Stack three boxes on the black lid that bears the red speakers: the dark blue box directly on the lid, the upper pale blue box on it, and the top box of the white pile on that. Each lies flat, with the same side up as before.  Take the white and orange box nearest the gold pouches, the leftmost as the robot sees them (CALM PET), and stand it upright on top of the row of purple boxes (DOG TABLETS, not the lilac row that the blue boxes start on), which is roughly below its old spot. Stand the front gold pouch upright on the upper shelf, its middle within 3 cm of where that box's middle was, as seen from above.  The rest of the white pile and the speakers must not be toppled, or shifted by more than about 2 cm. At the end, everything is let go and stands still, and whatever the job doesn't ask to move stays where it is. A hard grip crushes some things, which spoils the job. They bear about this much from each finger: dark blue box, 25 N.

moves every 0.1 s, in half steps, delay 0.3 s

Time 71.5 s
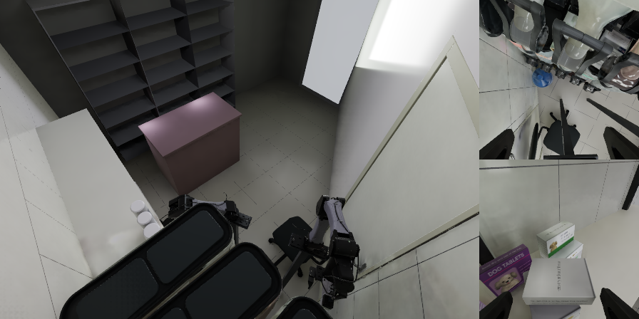C551 R358845386403522494494501600091 L582755290481589460408498540092

R495524514503504489500
R503526512503504489500
R503524512501504489500
R503522512501504489495
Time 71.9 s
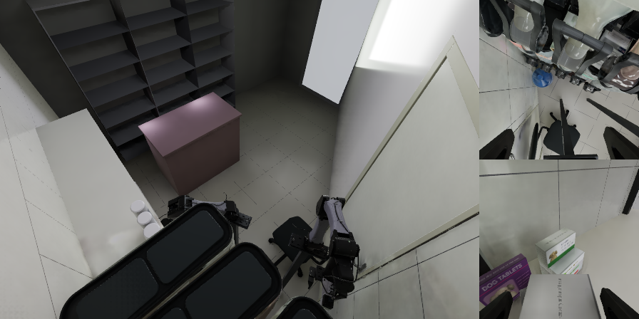C551 R353845385402520494494501600091 L582755290481589460408498540092

R501522512502504491495
R503516510502502491494
R502510506501502496494
R500504506501502498494
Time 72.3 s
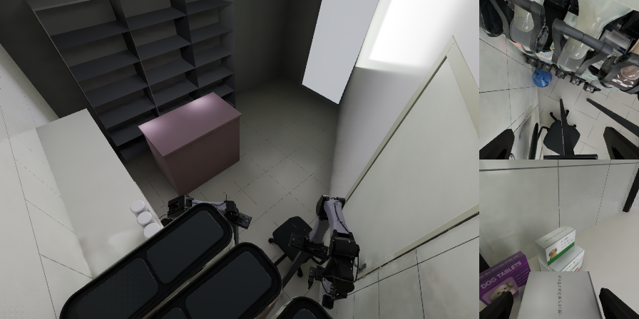C551 R354846385403522494494500600088 L582755290481589460408498540092

R500500506500502500494
R499498504500502500494
R499496502501500502494
R499496502501500502494
